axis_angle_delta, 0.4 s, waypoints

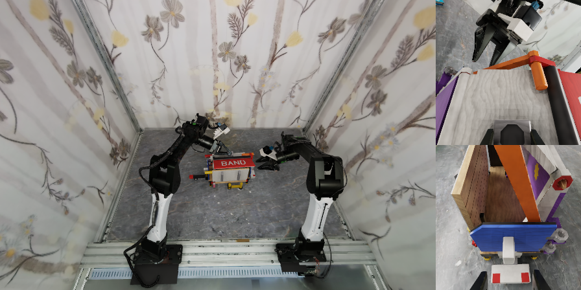R 381 -166 120, -4 86 -51, 100 5 0, 38. L 387 -1 219, -27 -90 -35, -72 -5 69, 30. Camera -127 63 893, 64 -2 -77, -1 -100 1

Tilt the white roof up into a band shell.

right position: 0.0 0.0 0.1; rotation: 0.00 0.38 -0.92 0.3; gripper: 3.8
left position: -0.6 0.0 -0.2; rotation: 0.03 -1.00 0.04 6.5; gripper: 2.6
